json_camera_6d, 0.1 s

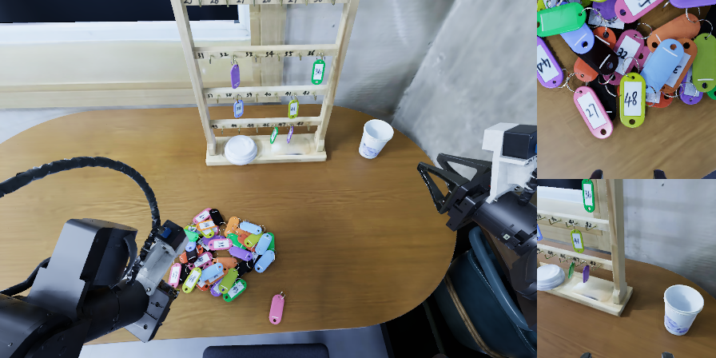R 257 -21 416, -44 -63 64, 90 -35 26, 38. L -170 184 446, 18 23 96, 88 40 -27, 29. Camera 548, 1 -56 -83
{"right": {"position": [0.257, -0.021, 0.416], "rotation": [-0.061, -0.693, -0.719, 0.898, -0.352, 0.264], "gripper": 0.038}, "left": {"position": [-0.170, 0.184, 0.446], "rotation": [0.446, -0.886, 0.129, 0.876, 0.402, -0.267], "gripper": 0.029}}

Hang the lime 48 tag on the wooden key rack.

{"right": {"position": [0.257, -0.022, 0.416], "rotation": [-0.061, -0.692, -0.719, 0.898, -0.353, 0.264], "gripper": 0.039}, "left": {"position": [-0.164, 0.175, 0.453], "rotation": [0.441, -0.895, 0.065, 0.872, 0.410, -0.267], "gripper": 0.030}}
